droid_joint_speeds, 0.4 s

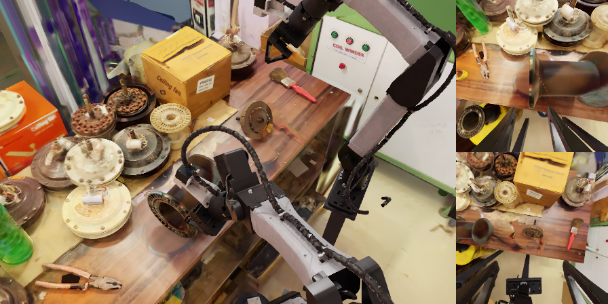R joints -13 77 99 -84 -5 -11, 275 -279 325, 48 -1 -88, -1 -100 1, 93. L joints -36 63 40 -30 -24 -24, 272 118 144, 69 1 -73, -4 -100 -5, 48. Camera -11 487 879, 31 -57 -76, -87 -48 0

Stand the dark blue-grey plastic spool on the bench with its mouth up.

[0.00, 0.00, 0.00, 0.00, 0.00, 0.00, 0.00, 0.07, 0.11, -0.05, 0.19, 0.05, 0.06, 0.50]
